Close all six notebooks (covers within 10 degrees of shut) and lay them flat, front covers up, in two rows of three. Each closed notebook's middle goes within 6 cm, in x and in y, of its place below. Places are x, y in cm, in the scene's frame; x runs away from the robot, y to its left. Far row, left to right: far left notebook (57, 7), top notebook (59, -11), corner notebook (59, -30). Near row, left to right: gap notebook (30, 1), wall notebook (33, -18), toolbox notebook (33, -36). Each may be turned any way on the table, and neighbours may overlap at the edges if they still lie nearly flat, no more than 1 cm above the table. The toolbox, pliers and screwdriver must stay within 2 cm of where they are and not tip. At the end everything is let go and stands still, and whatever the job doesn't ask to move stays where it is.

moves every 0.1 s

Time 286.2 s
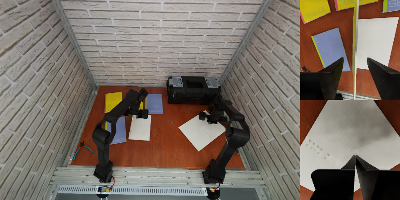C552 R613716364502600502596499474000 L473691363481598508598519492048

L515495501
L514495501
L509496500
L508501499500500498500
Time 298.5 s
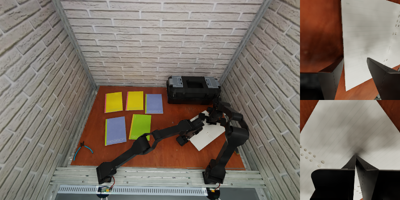C552 R615722366503600504596498473000 L576720341540590515577458548047

R499504498 L502492502502499498500
R500504499 L502490501503499498500
R499504498 L502489502
R499504498 L503485503501500497500
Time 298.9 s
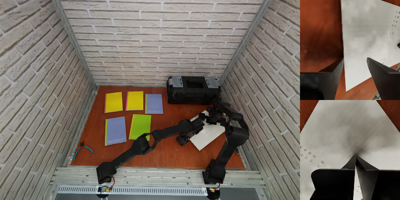C552 R615722366504600504596498473000 L576718341541590517576456548047

R500504498 L504484503502500497500
R500504498 L498489499500500500500
R499504498 L493493496499500502500
R499504498 L493499496498500502500
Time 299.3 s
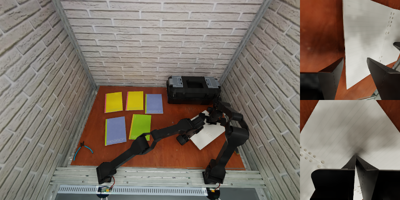C552 R615722366504600505596498473000 L575715341541590517576456548047

R499504497 L495504496
R499504498 L498507498
R499504497 L500511500
R499504497 L503506502
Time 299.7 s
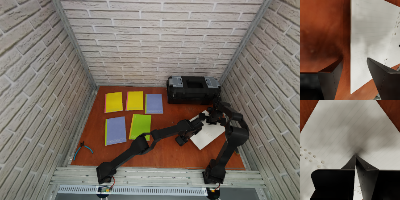C552 R615722366504600505596498473000 L574719340540590517577458548047

R499505498 L505502503
R499504498 L506498504501500499500
R499504497 L506495503502500498500
R499504498 L504494502501500498500
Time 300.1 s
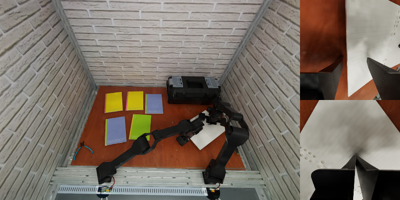C552 R615722366504600505596498473000 L576719341541590517576456548047

R499504497 L503492502501500498500
R499504498 L503489503502499497500
R499504497 L502487503503499498500
R499504497 L502485504506498497500
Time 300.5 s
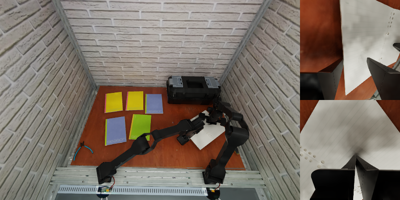C552 R615722366504600505596498473000 L577717342542588519575454547047

R499504497 L502482505509497496500
R499504497 L502483506509496495500
R499504497 L502485506508497496500
R499504498 L501489505505498497500
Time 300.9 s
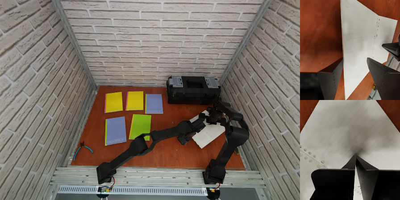C552 R615722366504600505596497473000 L578712343546584531571445544048

R499504497 L501489503505498496500
R499504498 L502488504506497495500
R498504498 L501488504507497495500
R499504498 L501488504507497496500
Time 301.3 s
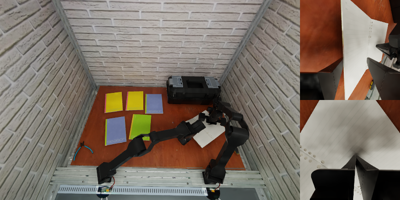C552 R615722366504600505596497473000 L578709344549579538567439541048

R499504497 L501489505506497496500
R499504497 L501491505505498496500
R498505497 L501490504505498496500
R498504498 L501491504505498497500
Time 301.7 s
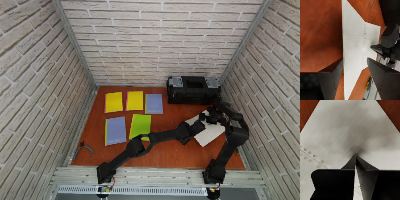C552 R615722367504600505596497473000 L579707345551574544563433539048

R498504497 L502493502504498497500
R498504497 L503493502503498497500
R498505497 L504492502503498497500
R498504497 L503493502503498497500
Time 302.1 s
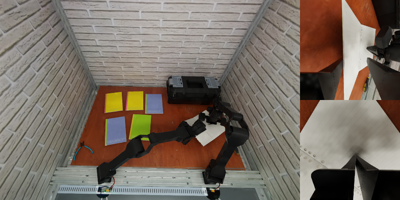C552 R615722367504600505596497473000 L580705346552570549560429537048

R498504497 L503493501503498497500
R498505497 L504493500503499497500
R499504497 L502495501503499498500
R499504497 L502494501503498497500
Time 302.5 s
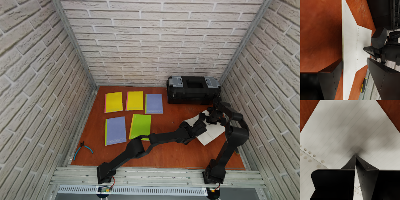C552 R615722367504600505596497473000 L581704346553566553557426535048

R498505497 L503492500503498497500
R498504497 L503494500503499498500
R498504497 L502495500
R499505497 L500497500
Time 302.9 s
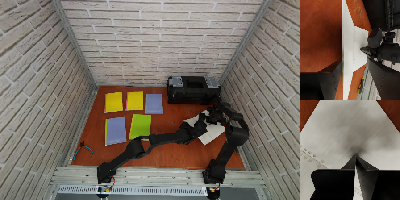C552 R615722367504600505596497473000 L582703346554563555555423534048

R499505497 L499498500
R498504497 L500497500
R498504497 L500498500
R499504497 L500498500
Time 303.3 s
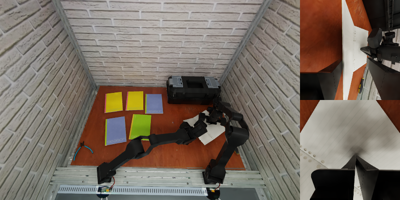C552 R615722367504600505596497473000 L582702346554563555555423534047

R499505497 L500498501
R498504497
R498504497
R499504497
R498504497
R498504497
R498505497
R498504497 L500500500500500500460
R498504497 L500500499500500500460
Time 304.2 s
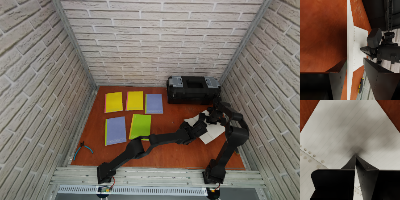C552 R615722367504600505596497473000 L582702346554563555555423534021

R498505497 L500500500500500500468
R499505497 L500501499500500500490
R498504498
R498504497
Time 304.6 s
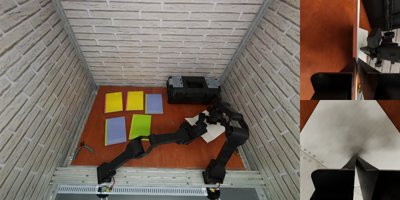C552 R615722367504600505596497473000 L582702346554563555555423534002

R498504497
R498498497
R498492497
R498489499
R500492501
